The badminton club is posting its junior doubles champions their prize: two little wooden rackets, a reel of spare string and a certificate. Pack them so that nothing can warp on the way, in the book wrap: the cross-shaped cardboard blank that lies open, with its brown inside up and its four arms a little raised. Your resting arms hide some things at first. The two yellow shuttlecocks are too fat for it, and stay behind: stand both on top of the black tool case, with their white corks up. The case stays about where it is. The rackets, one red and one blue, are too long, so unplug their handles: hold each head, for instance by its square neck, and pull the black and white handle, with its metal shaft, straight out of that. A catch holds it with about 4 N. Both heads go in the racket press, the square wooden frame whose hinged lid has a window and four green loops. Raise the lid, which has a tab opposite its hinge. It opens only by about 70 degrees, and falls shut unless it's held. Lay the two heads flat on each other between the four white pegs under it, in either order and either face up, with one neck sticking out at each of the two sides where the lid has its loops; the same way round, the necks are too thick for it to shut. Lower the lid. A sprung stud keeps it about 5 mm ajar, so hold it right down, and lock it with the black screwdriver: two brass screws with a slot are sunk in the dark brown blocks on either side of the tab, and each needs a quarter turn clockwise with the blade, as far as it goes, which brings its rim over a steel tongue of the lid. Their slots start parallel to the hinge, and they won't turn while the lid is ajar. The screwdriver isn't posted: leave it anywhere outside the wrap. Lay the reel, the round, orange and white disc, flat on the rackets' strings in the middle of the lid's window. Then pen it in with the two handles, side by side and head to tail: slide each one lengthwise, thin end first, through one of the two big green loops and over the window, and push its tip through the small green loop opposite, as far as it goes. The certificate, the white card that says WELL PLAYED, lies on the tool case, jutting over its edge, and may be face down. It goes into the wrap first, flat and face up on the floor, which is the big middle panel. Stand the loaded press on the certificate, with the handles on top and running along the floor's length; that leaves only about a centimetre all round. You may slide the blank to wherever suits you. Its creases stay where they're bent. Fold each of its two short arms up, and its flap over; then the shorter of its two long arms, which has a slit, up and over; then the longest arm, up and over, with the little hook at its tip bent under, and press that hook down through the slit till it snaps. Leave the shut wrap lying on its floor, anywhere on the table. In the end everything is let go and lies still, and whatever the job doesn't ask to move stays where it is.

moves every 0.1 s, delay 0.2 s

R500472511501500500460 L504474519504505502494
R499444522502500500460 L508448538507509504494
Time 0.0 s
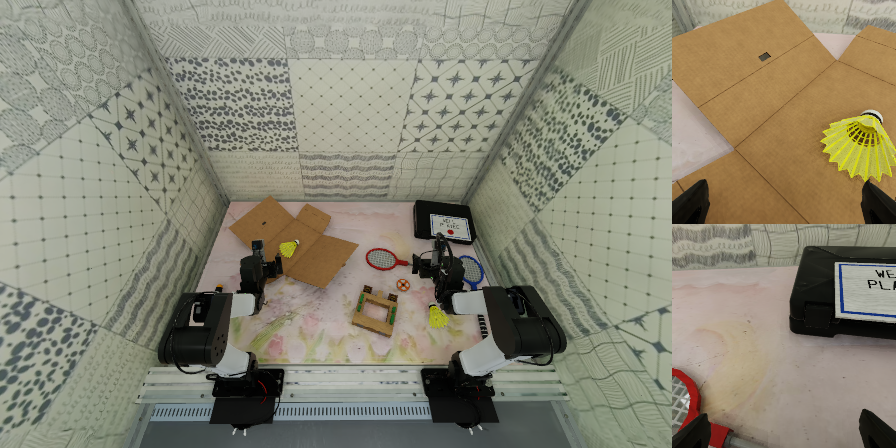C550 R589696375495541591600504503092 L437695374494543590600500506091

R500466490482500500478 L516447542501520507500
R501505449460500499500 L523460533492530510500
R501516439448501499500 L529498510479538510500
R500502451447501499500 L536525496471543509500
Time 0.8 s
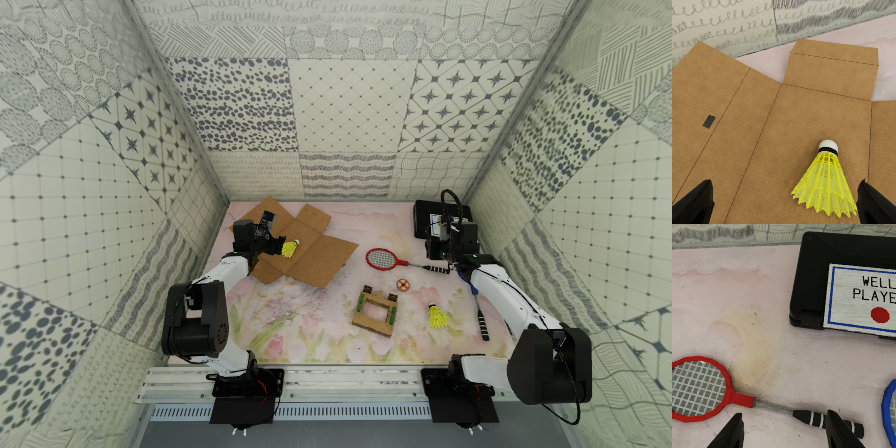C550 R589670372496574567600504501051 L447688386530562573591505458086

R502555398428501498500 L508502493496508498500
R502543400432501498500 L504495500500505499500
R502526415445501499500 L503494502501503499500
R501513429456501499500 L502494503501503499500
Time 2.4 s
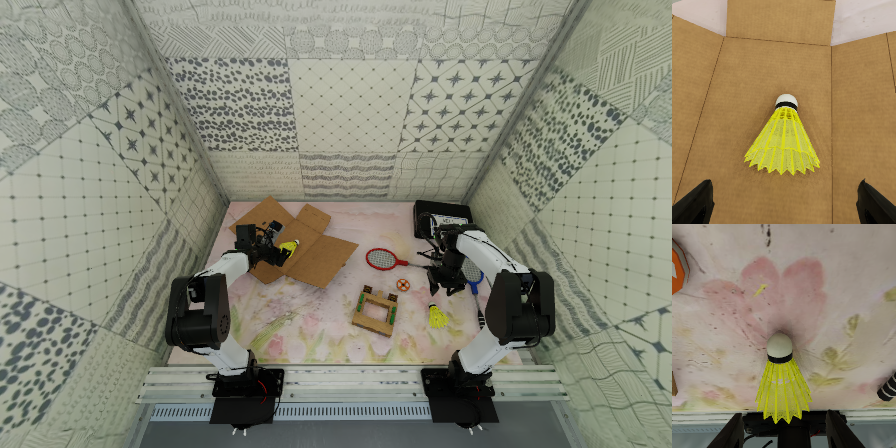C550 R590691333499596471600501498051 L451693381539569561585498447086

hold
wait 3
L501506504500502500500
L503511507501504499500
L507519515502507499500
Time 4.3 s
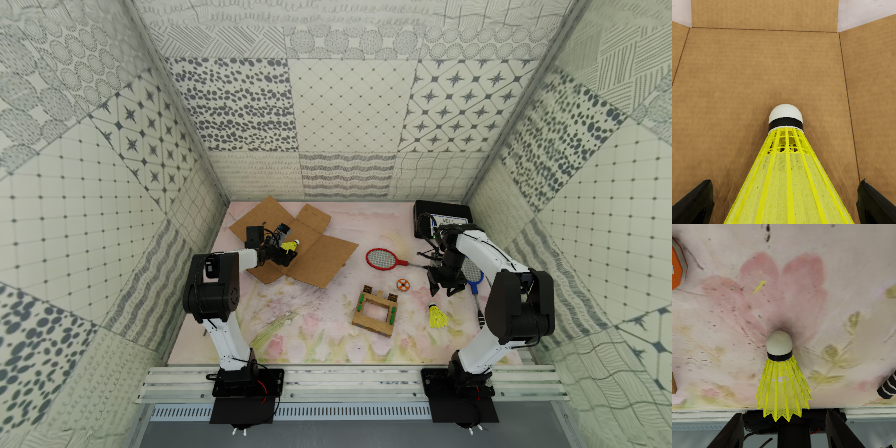C550 R590691333499596471600501498051 L455706389545568558580497440086

L502498502
hold
hold
hold
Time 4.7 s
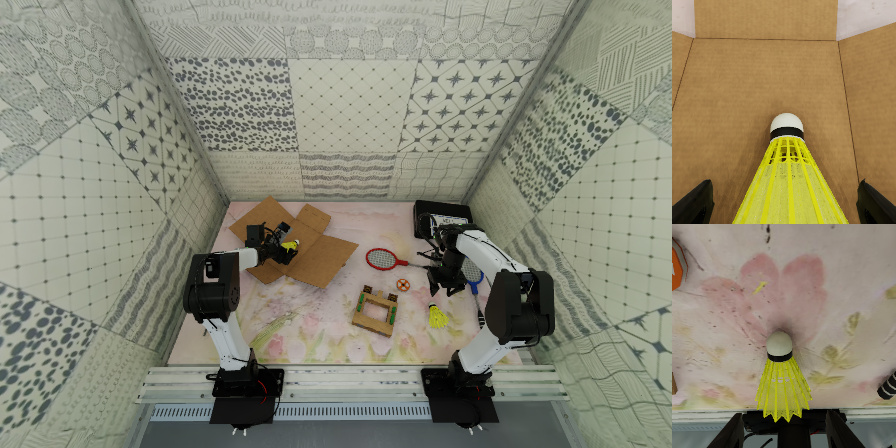C550 R590691333499596471600501498051 L455705390546567558580498440086

hold
hold
L500500500500500499472
L500500500500500499472
L500500500500500500485
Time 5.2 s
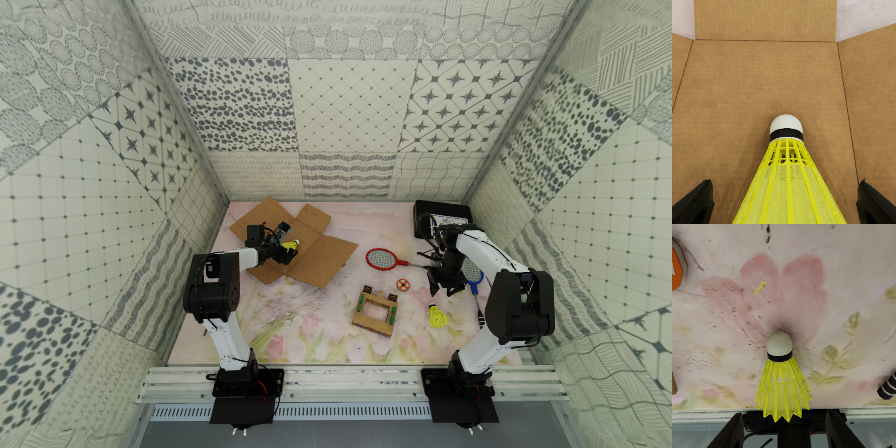C550 R590691333499596471600501498051 L456705390546567559580498439073

L499500500500500500494
L499500500500500500494
L499500500500500500494
L499500500500500500505
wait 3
L500492500
L500484500
L503467498500500499500
L506452496500500498500
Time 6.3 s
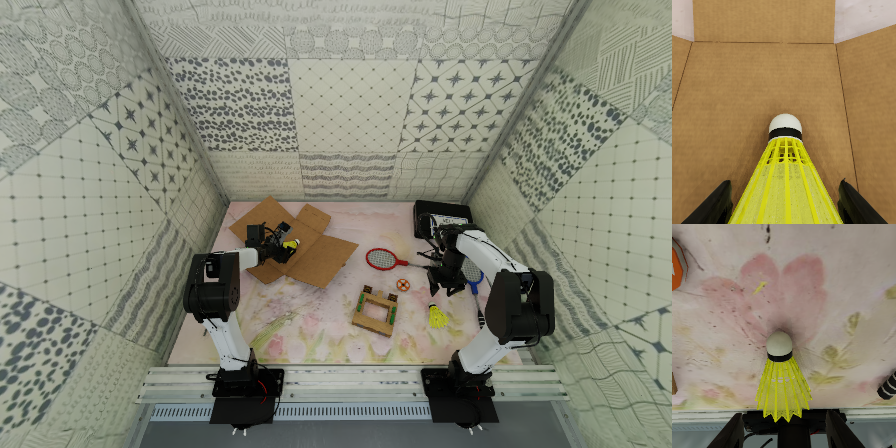C550 R590691333499596471600501498051 L456705391546567558579498439064

L522438494505502491500
L539431493509503485500
L556439484506506479500
L564447479503507475500
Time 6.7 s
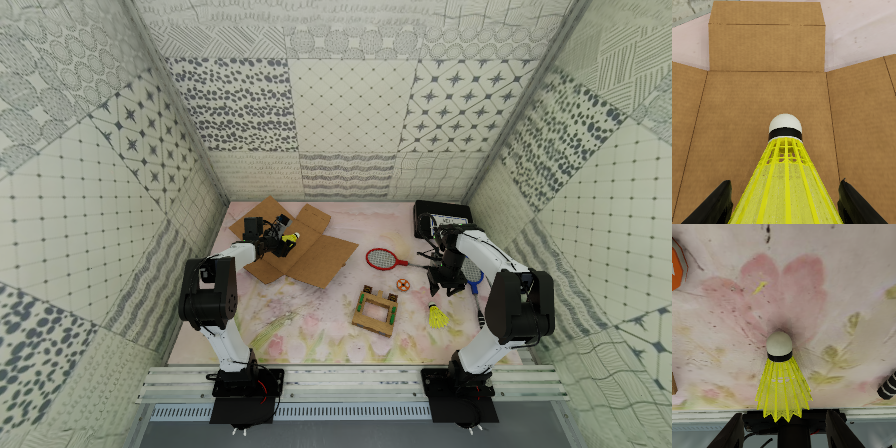C550 R590691333499596471600501498051 L460690391550561561578498438064

L566450476500509472500
L565447477500509471500
L565440480500511471500
L565434480500513471500
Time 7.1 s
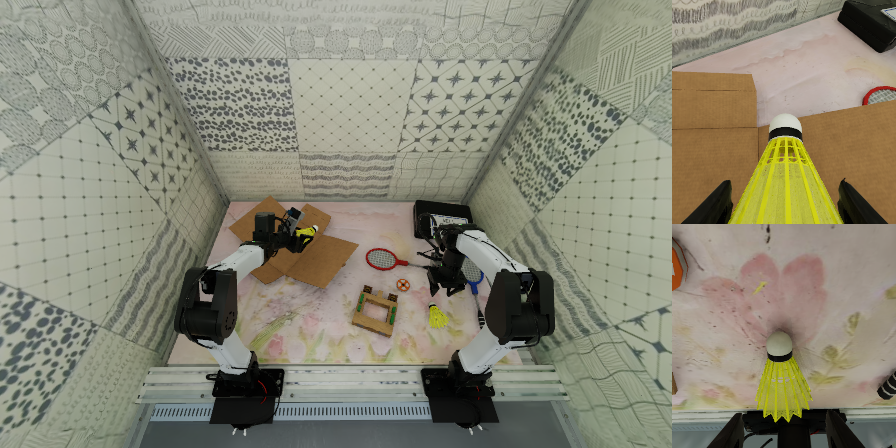C550 R590691333499596471600501498051 L481677386569546556569481430064

L563440477496514473500
L562445475493515475500
L549460478491512480500
L536476481490510485500
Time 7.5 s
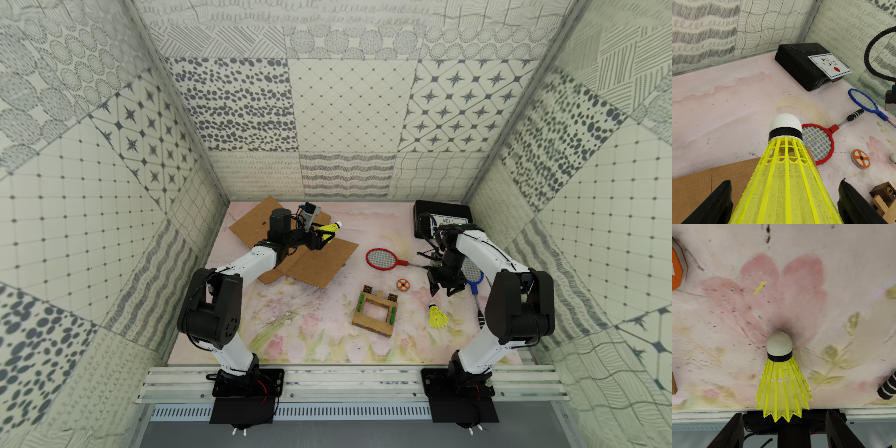C550 R590691333499596471600501498051 L503663380586528542550462422063

L519489490492505491500
L508494496494502495500
L503493500498500497500
L502492500
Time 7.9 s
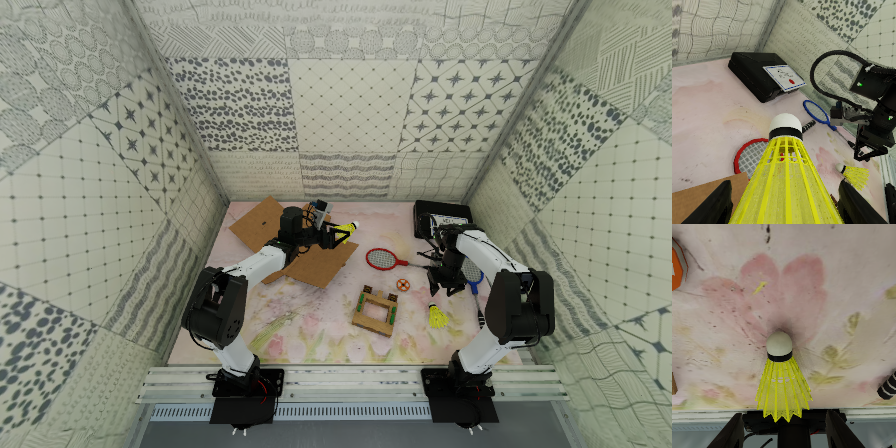C550 R590691333499596471600501498051 L512658375592521533539450422063

L502493501
L502493501
L502494501
L501495500
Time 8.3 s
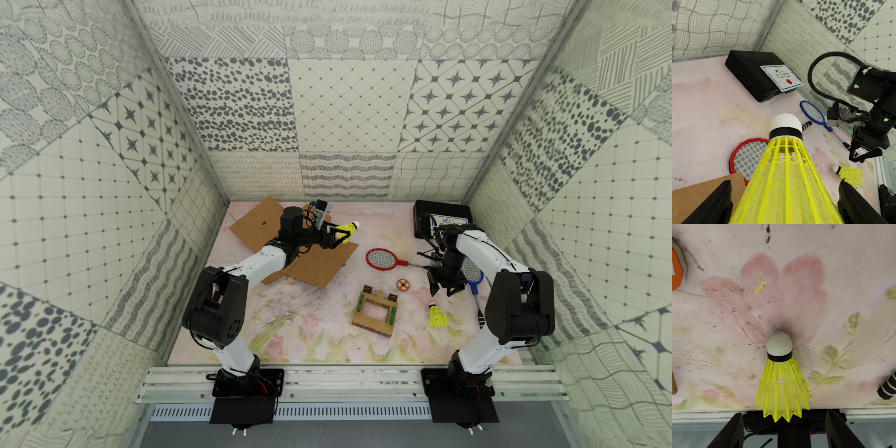C550 R590691333499596471600501498051 L512658375592520532538449423063

L500497500
hold
hold
hold
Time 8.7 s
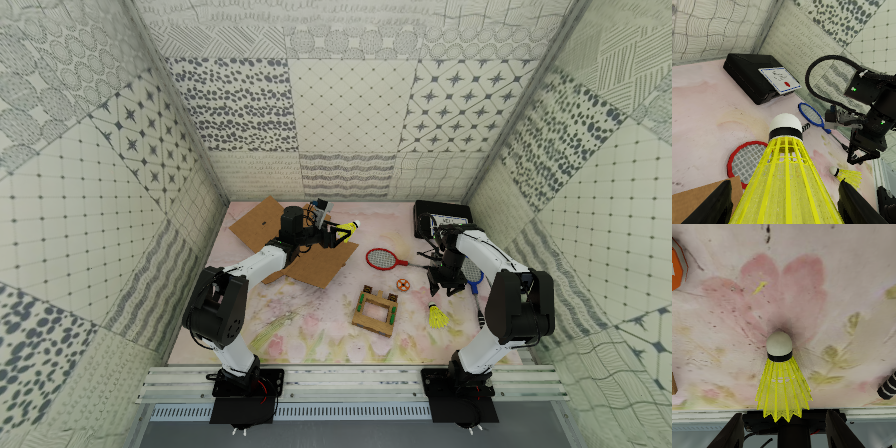C550 R590691333499596471600501498051 L512657375593519532538449422063

R499505499
R499511499500498500500
R498524499500496500500
R497535496499493500500
R496540495499492500500
R496539497501493500500
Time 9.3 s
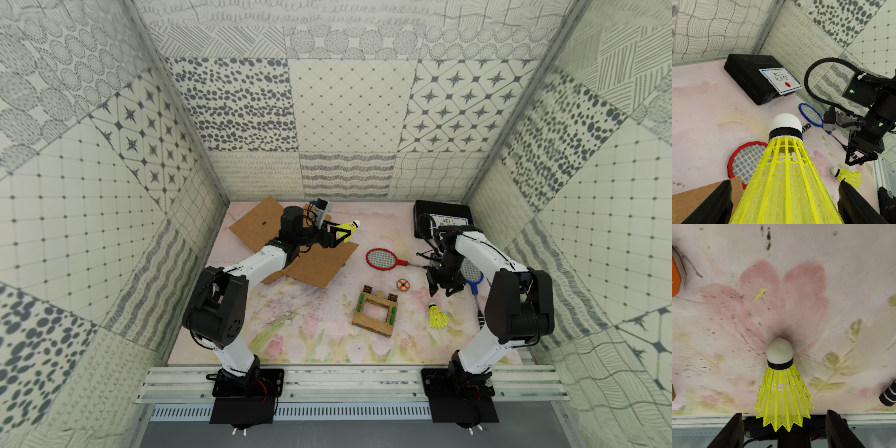C550 R589696332499596470600501499051 L512657375593519533538449422063

R498533498502495500500
R500528498502496500500
R501522498502497499500
R501517498502497499500
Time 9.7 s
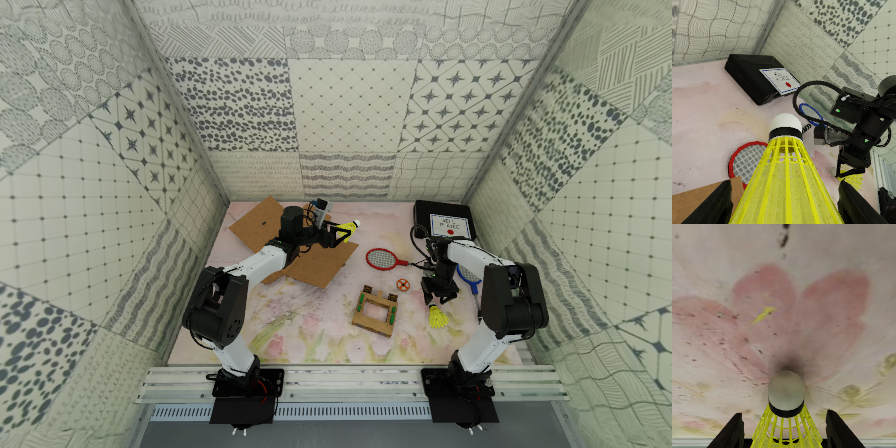C550 R588706331500595470600501503051 L512657375592519533538450423063

R501511498
R501507497
R501505496
R501504495
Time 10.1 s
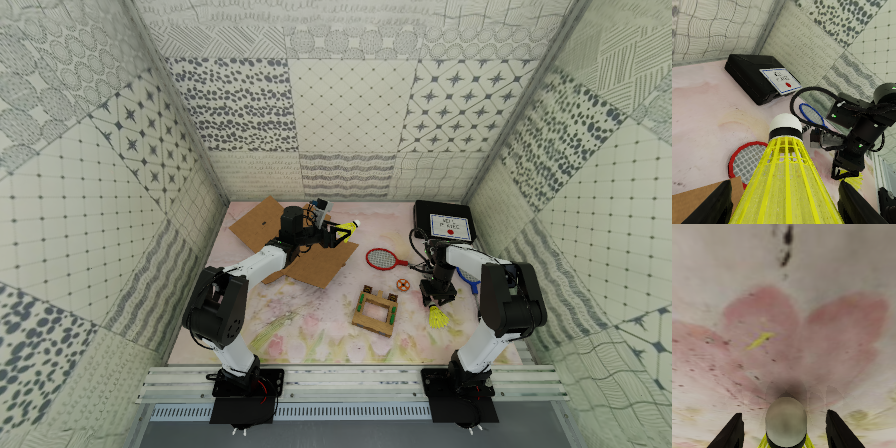C550 R588709331500596472600501503051 L512657375592519533538450422063

R501504494498497499500
R501504494498498499500
R501503494
R501502496
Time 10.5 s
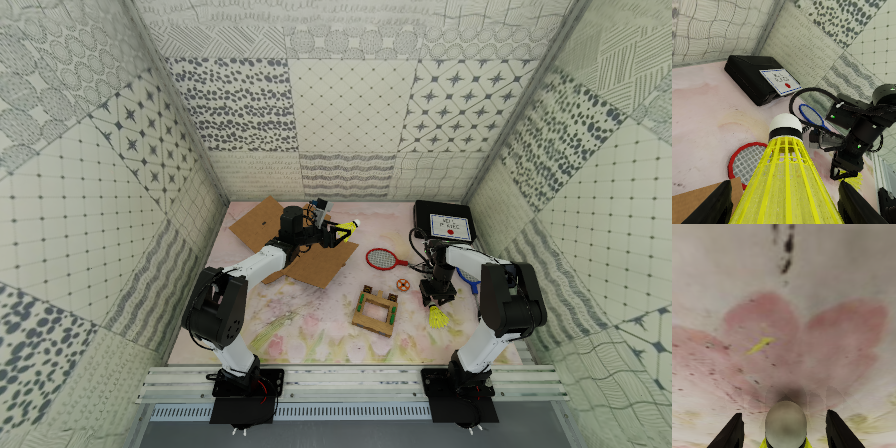C550 R588709331500596472600501504051 L512656375592519533538450422063

hold
hold
hold
R500500500500500500468
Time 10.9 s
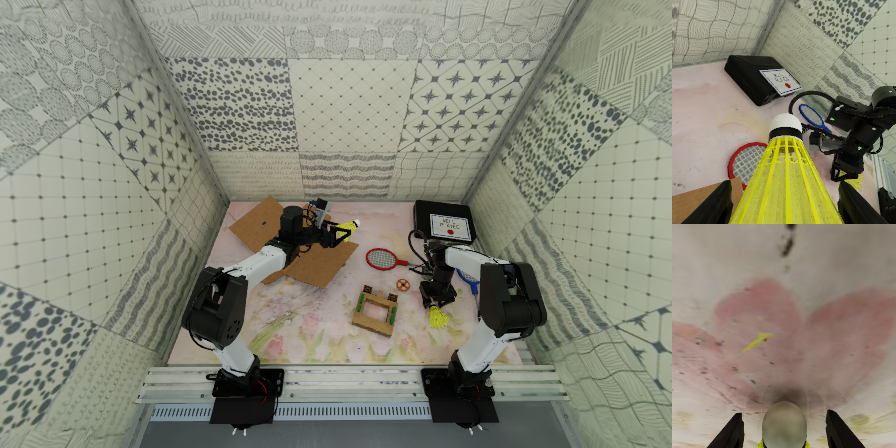C550 R589710330501596471600500505051 L512656375592519533538450422063

R500500500500500500468
R500500500500500500483
R499500500500500500494
R499500500500500500495
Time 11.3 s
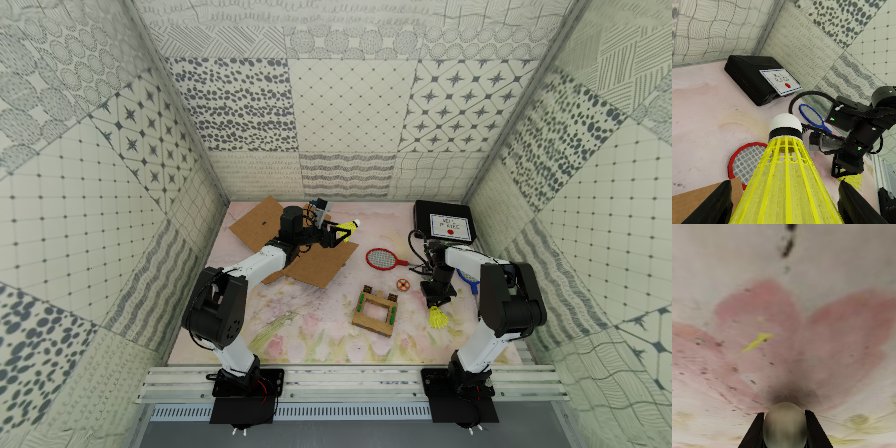C550 R589710330501596471600500505024 L512656375592519533538450422063

R500500500500500500495
R500500500500500500505
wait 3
R500492500
R500484500
R501466502501500500500
R502448506503500499500
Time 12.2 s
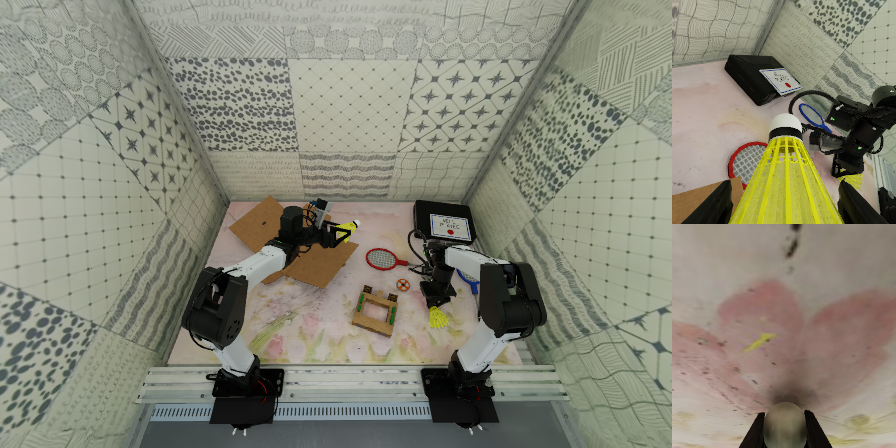C550 R589710330501595470600500506024 L512657375592519533538450422063

R508424534517500496500
R514408556528500493500
R521412559531500489500
R526423550529501486500
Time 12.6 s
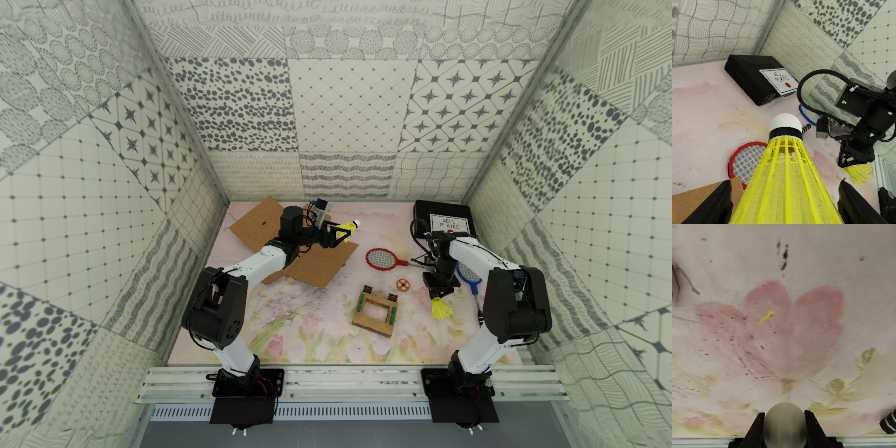C550 R589692340504599484600497506024 L512657375592519533538450422063

R531447540524503484500
R533460540524505483500
R536463554531507482500
R538458570539509481500
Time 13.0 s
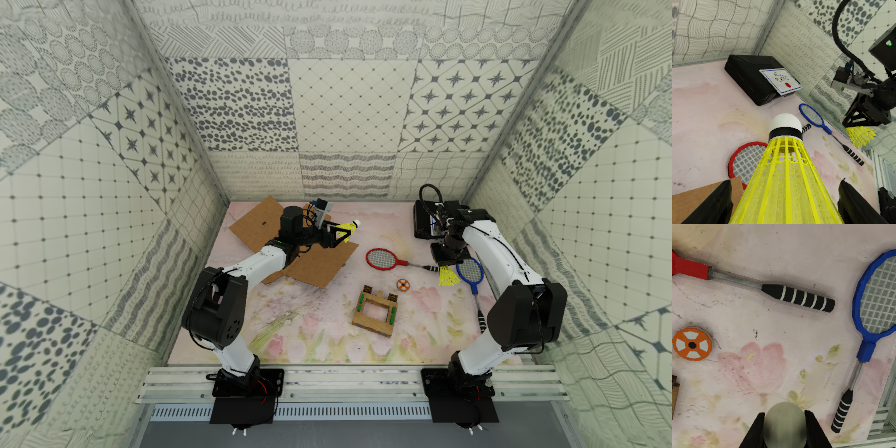C550 R595675355517598510598483504024 L512657375592519533538450422063

R541459580545512480500
R543461584549514479500
R545467583549517479500
R546470581549519480500
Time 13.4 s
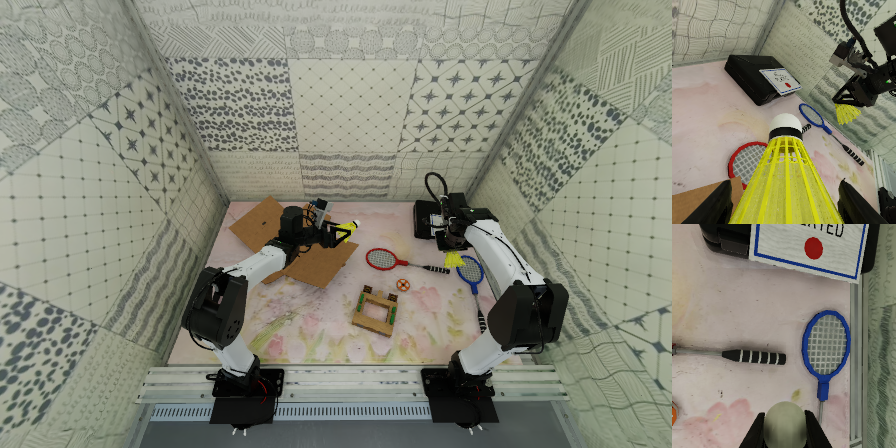C550 R604670373535586538594466490024 L512657375592519533538450422063

R547454588555522482500
R547438592560524484500
R547427590563526486500
R547419585565528488500
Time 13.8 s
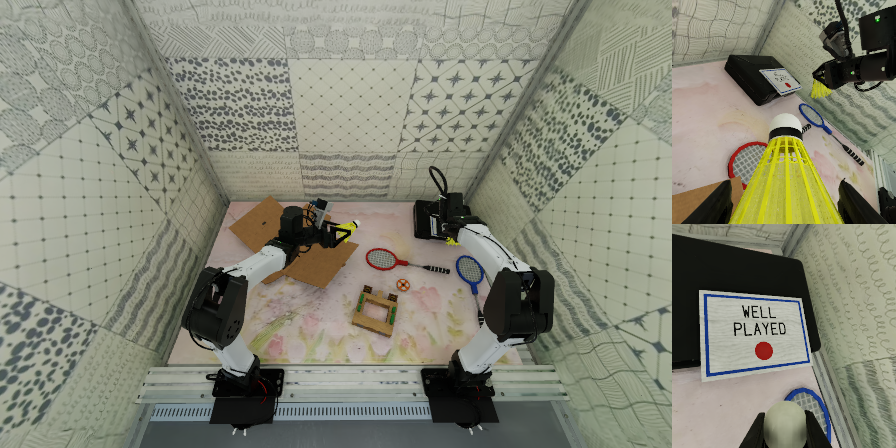C550 R615669396556559559583459462024 L512657375592519533538450422063

R547431575561529490500
R547448562555529492500
R545465551548529495500
R543475544544528497500
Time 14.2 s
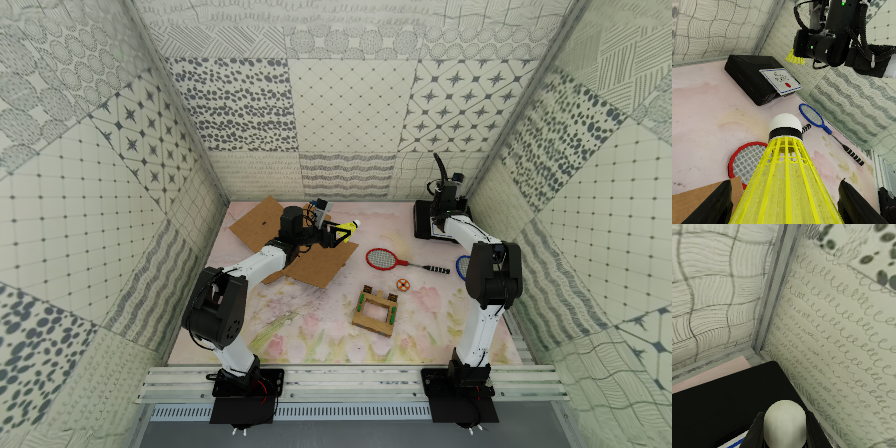C550 R626661423575521562566475429024 L512657375592519533538450422063

R535498527530523498500
R527520510517517499500
R519517496510512500500
R513501495510507500500
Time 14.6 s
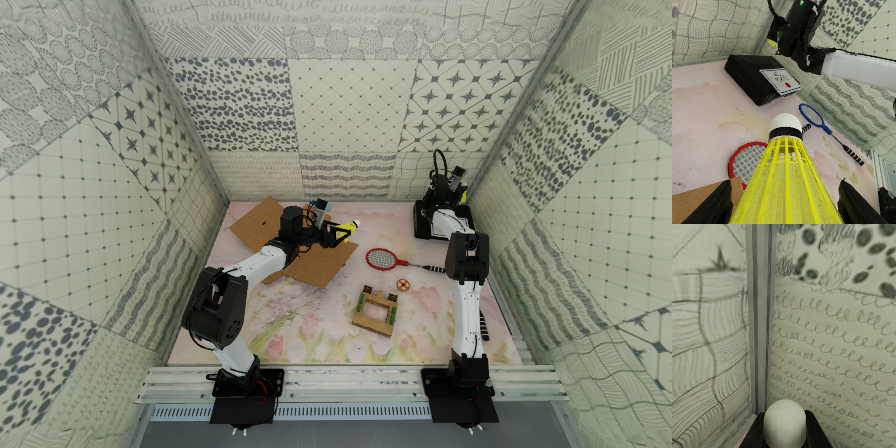C550 R635668437588505548548491413024 L512657375592519533538450422063

R510488496512505500500
R509485497513503500500
R509496498512503500500
R509508498511503501500
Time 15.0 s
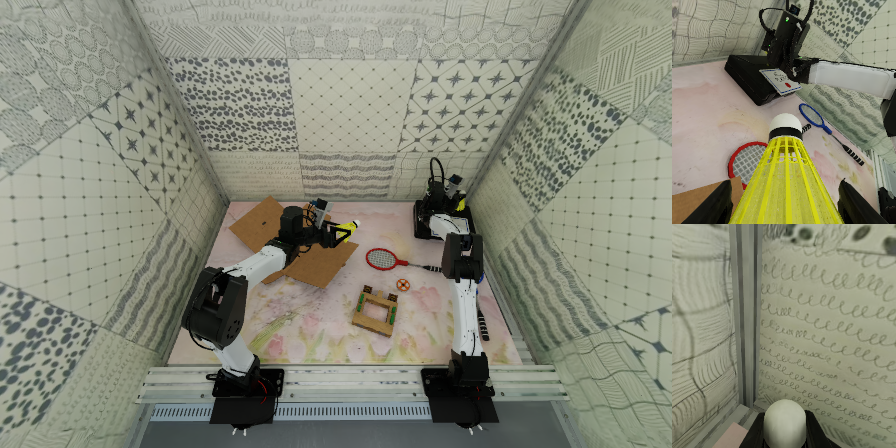C550 R636674437590505544544490411024 L512657375592519533538450422063

R508516498509502501500
R508519498508502501500
R508512498508502500500
R508504498509502500500
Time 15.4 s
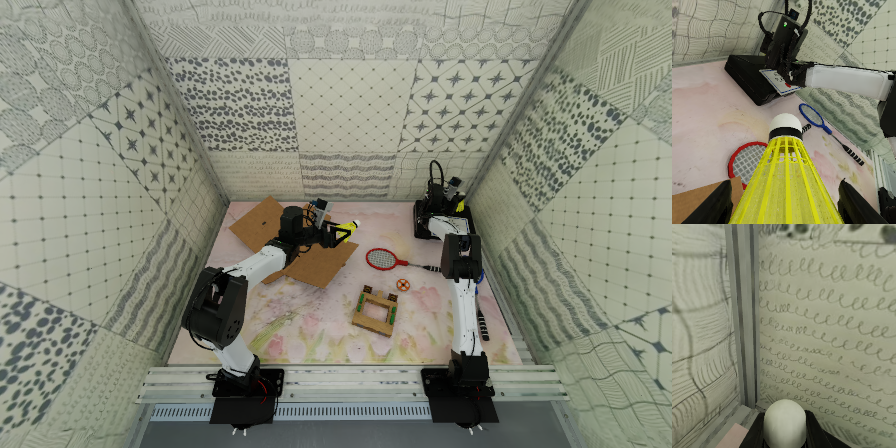C550 R636679436590504544544492411024 L512657375592519533538450422063

R508497498509502500500
R508494497508502500500
R508494497507502501500
R508495497507502501500
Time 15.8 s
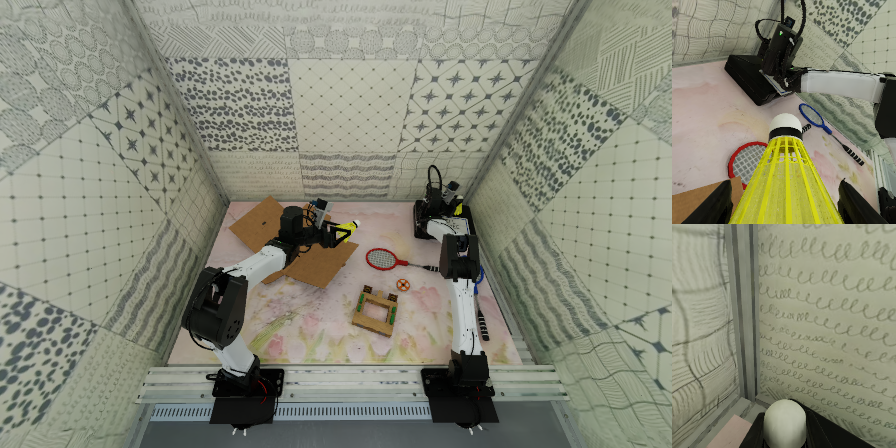C550 R636681437590503544544493410024 L512657375592519533538450422063

R508495497507502501500
R508494497507502500500
R507495498506502500500
R505496498505501500500
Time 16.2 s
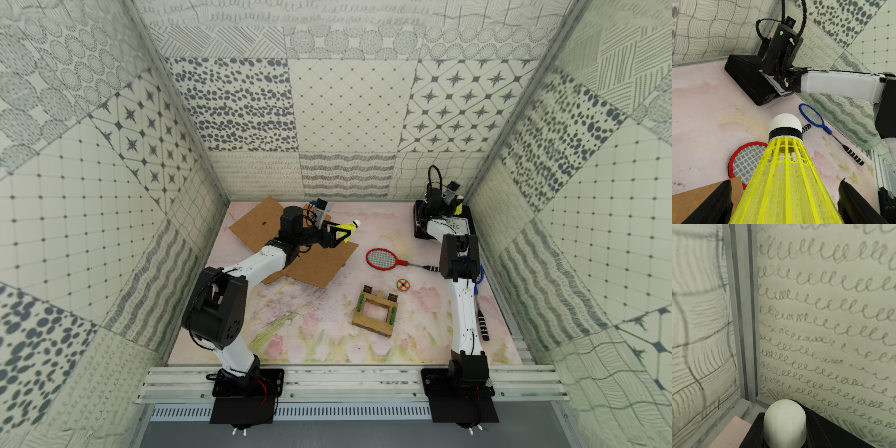C550 R637681436590503543543495410024 L512657375592519533538450422063

R502499500
hold
hold
hold
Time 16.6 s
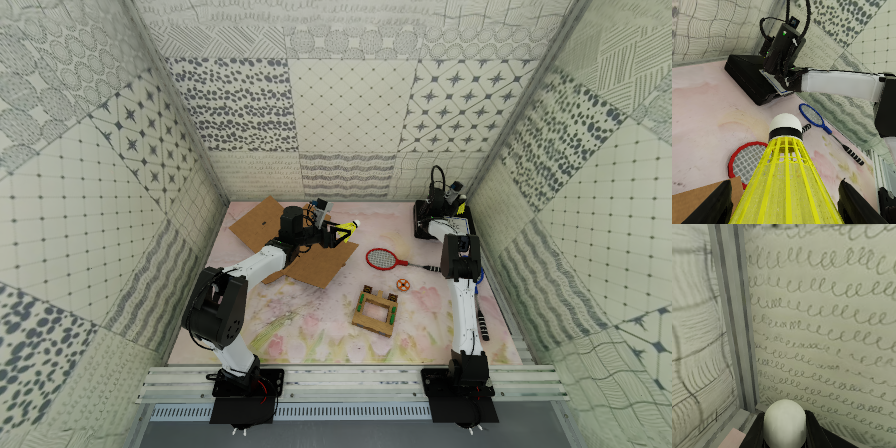C550 R639679436591501542542499409024 L512657375592519533538450422063

hold
hold
hold
hold
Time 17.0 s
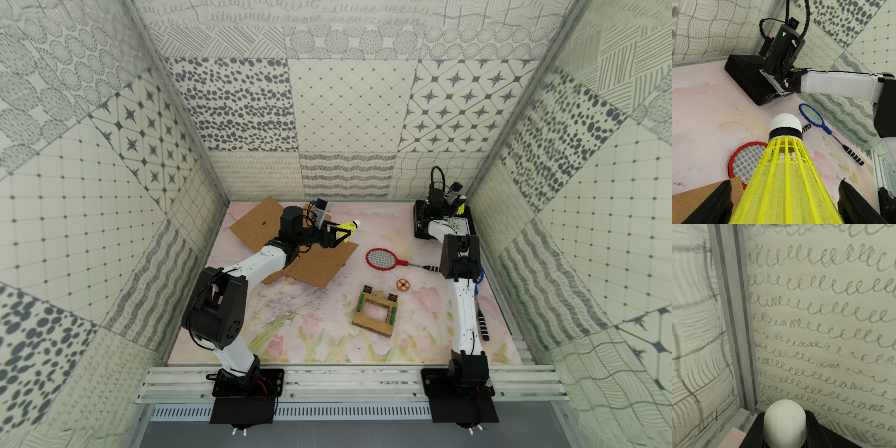C550 R639680436591501542542499409024 L512657375592519533538450422063

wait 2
R499499501499500500531
R499499501499500500531
R499499501499500500518
hold
R499498501
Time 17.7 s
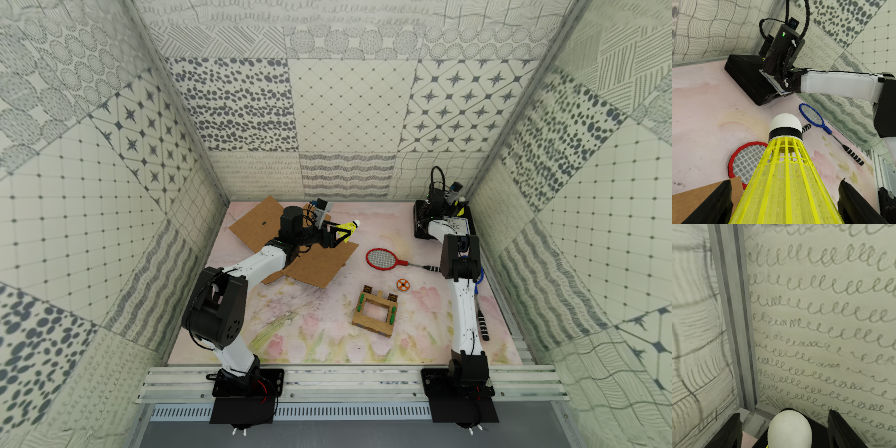C550 R639680436591501542542499409054 L512657375592519533538450422063

R499498500
R498497499
R496496498
R486486494
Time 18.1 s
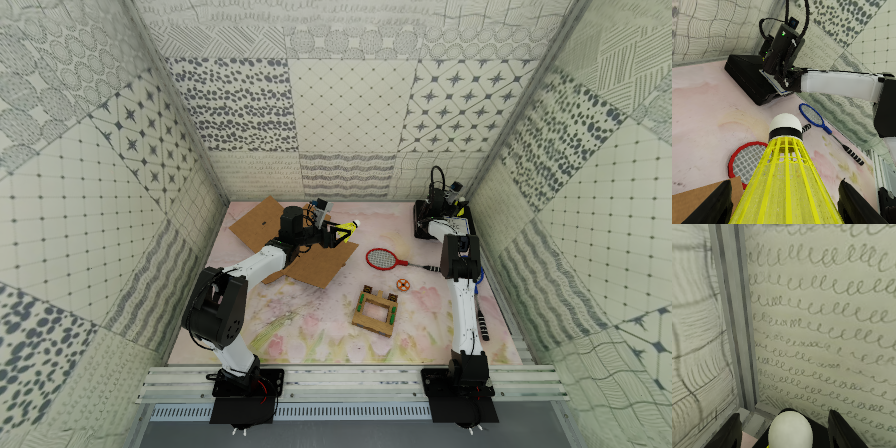C550 R639680436591501542542499409054 L512657375592519533538450422063

R476477489
R463463481506496501500
R452443476514492503500
R445436470521481508500
R443438468526472512500
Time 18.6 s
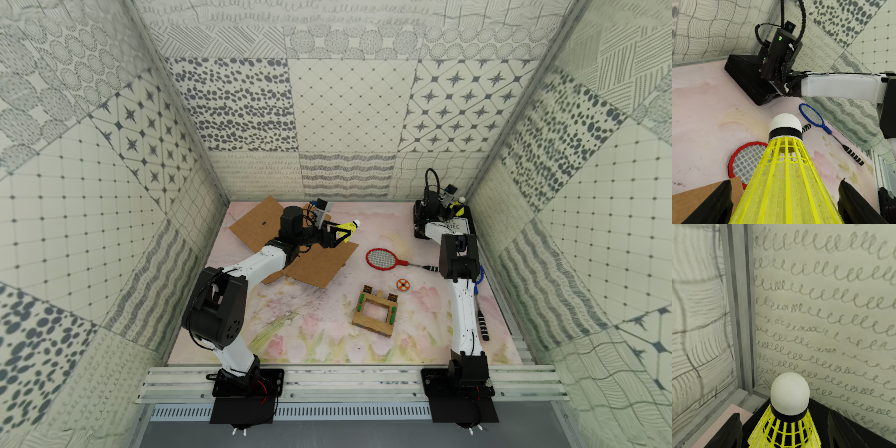C550 R630682432589504545545493411054 L512657375592519533538450422063

R441452466525464517500
R438464469524459521500
R434471471522456524500
R429472471520455527500
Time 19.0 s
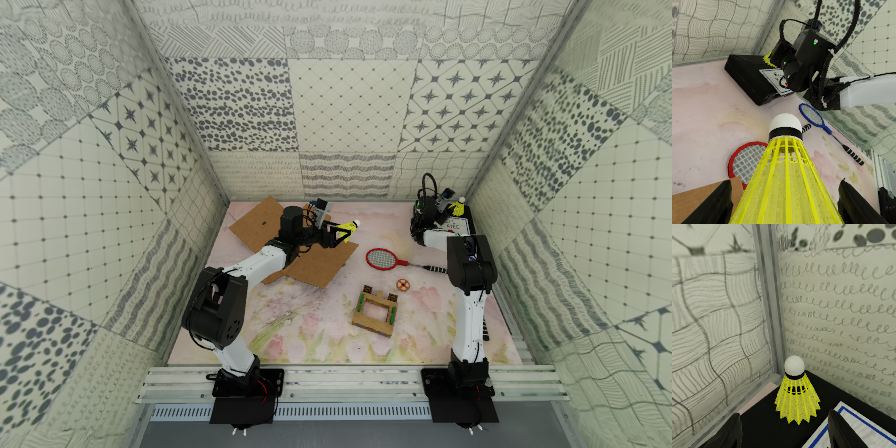C550 R613671419572507569568514428054 L512657375592519533538450422063

R427469471518455530500
R426467469516454531500
R425468467512454533500
R424471464508454533500
